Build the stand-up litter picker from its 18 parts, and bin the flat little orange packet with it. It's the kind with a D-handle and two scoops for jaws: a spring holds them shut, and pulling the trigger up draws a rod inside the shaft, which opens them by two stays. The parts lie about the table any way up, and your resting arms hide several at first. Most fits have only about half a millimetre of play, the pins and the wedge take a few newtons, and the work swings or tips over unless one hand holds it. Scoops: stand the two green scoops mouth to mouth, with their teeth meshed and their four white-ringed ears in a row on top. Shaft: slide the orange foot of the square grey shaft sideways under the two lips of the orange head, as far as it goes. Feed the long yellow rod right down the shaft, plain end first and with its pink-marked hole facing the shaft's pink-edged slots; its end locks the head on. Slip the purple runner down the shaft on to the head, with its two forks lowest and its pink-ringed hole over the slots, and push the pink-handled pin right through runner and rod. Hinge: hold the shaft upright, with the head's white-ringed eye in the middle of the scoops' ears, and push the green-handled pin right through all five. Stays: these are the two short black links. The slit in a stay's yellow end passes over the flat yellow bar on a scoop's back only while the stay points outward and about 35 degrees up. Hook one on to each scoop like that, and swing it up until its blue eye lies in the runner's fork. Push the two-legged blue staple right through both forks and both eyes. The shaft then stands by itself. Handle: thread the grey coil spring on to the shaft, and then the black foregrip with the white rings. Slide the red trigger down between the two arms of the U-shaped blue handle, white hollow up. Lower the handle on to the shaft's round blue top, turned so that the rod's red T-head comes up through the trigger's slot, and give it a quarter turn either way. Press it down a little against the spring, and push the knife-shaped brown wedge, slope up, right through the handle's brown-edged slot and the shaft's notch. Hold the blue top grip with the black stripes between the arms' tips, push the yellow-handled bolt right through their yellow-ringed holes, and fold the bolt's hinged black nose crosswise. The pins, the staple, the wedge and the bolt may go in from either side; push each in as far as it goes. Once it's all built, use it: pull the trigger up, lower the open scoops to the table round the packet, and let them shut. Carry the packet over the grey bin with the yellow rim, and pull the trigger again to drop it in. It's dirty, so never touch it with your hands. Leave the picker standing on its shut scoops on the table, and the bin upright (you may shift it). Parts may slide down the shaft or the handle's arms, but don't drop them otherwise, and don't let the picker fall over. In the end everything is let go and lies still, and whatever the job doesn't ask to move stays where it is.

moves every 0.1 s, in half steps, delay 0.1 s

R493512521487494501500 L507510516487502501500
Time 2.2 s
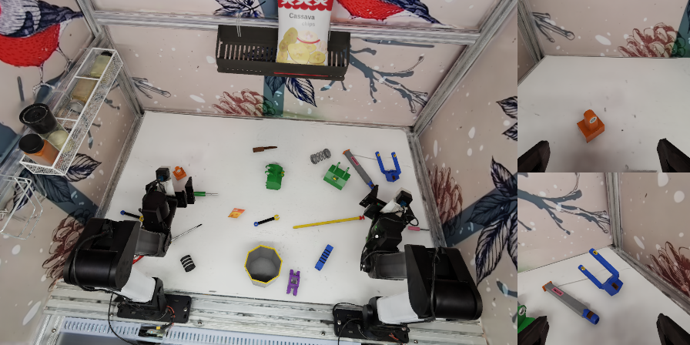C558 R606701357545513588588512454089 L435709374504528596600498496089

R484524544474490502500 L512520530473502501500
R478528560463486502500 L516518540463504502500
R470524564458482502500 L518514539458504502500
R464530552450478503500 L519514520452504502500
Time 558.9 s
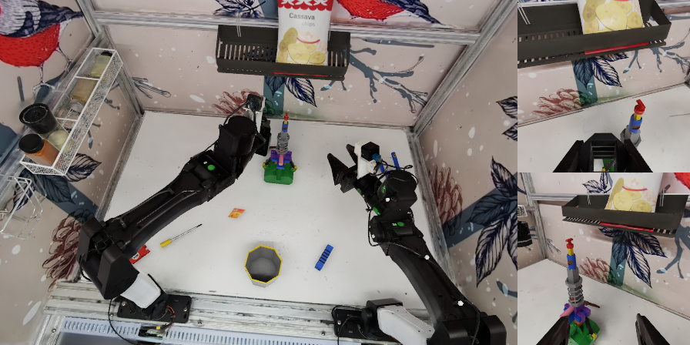C558 R557658365450507587587497550054 L505647386532528590594500467031

R540514431489468494500 L557464539501472496490
R535516427489462494500 L552474536500470497490
R523516434489464497500 L536480529500474500490
R513510435492464497500 L525486523500476500490
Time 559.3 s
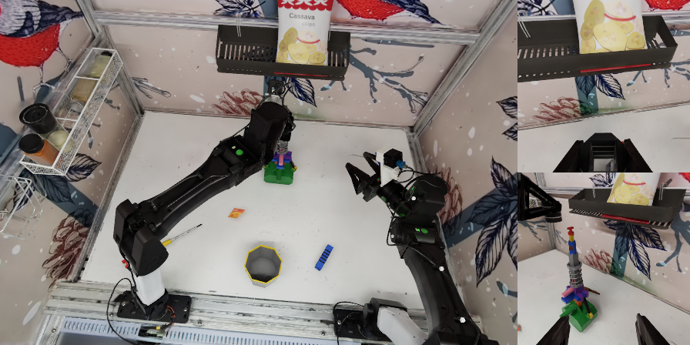C558 R569659358444511582582497557054 L517642392523527594597498477031

R505500439493466498500 L515490519499480501490
R507492444496470499500 L515488516500482500490
R508484451499474499500 L515490513500484500490
R498486458499478499500 L510496507500488500490
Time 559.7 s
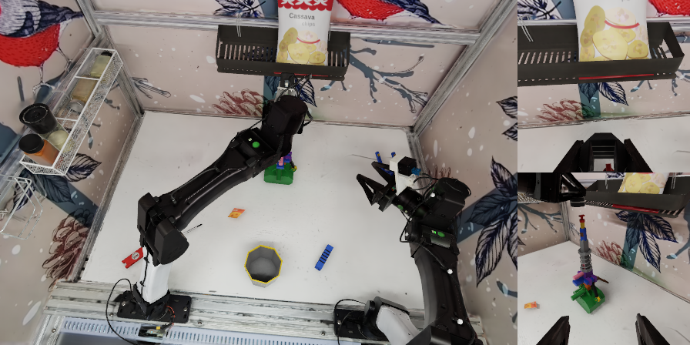C558 R573661352435514575575498566054 L521641395515527595599499485031

R489492469500482500500 L504506504500492500490
R486494477499488501500 L499512501500494500490
R488496484499492501500 L501514501
R490496487497494500500 L503518503
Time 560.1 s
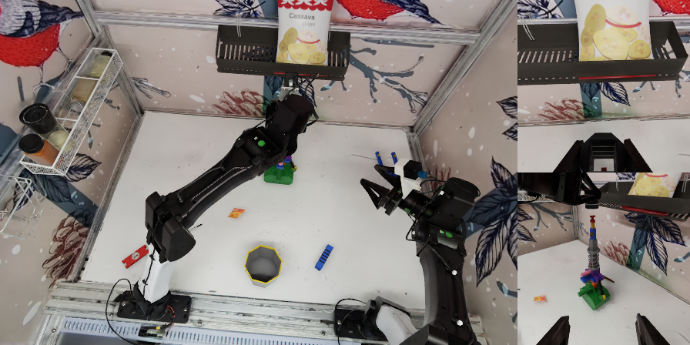C558 R573660350431514571572497570054 L521643396513528595599500487031

R492496489 L504512501
R493494490 L504508501503496497490
R495492491 L503498500504496496490
R496492493 L503492500506496494490
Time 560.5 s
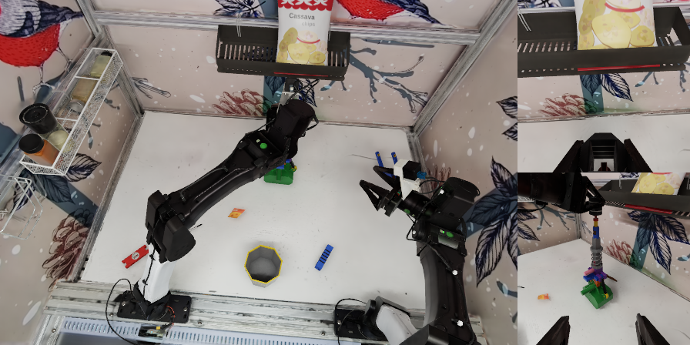C558 R572660349430515570570499571054 L522646396512529595599501487031

R497494494 L503492500504496496490
R499494496 L501490499504496496490
R500496500 L501488499504498496490
L501490499504498496490
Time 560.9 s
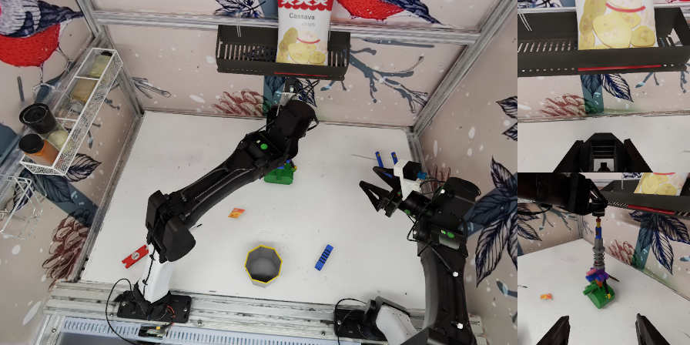C558 R572660348429515569570499571054 L522646396511528595599500488031

L501490499
L501494499
L500496500
hold
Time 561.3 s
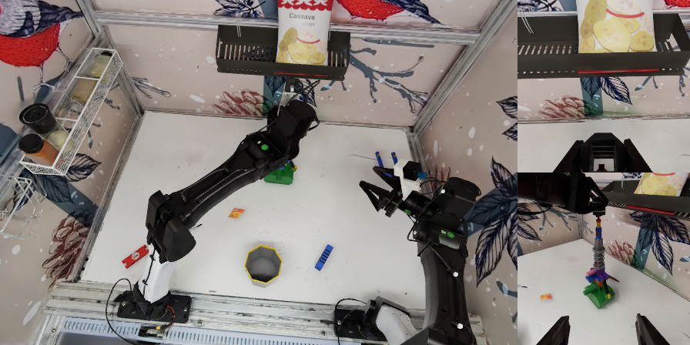C558 R572659348429515569570499571054 L522645396511527596599499489031

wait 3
L494502503497500500490
L490502504494498500490
L490506504
L493508501
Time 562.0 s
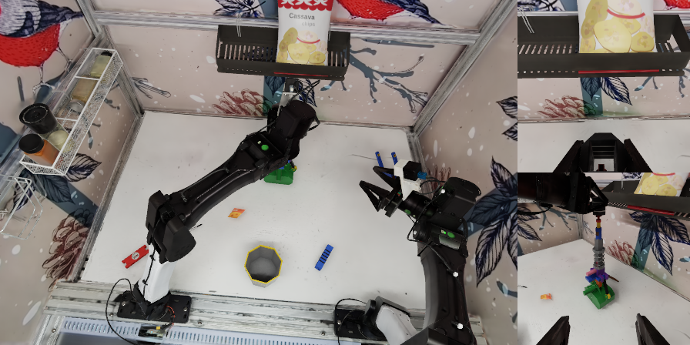C558 R572659348430515569570498571054 L522645396511528596599498489031

L497514500
L499522501
L499536501
L499538501
